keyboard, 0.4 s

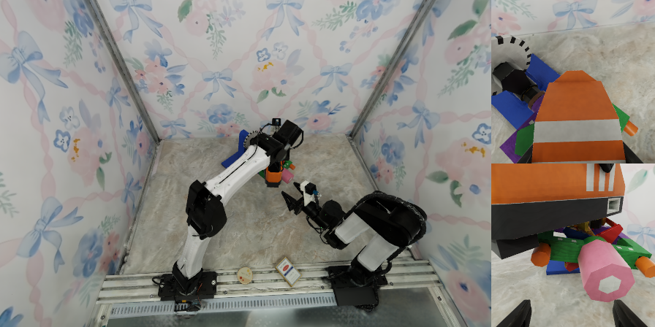R 187 714 432, -62 1 78, 78 1 62, 66. L 116 600 544, 9 71 70, 100 -4 -8, 58. Camera 859, 1 78 62, 100 -1 0

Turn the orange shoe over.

R> r1 x1 L> r1 x41
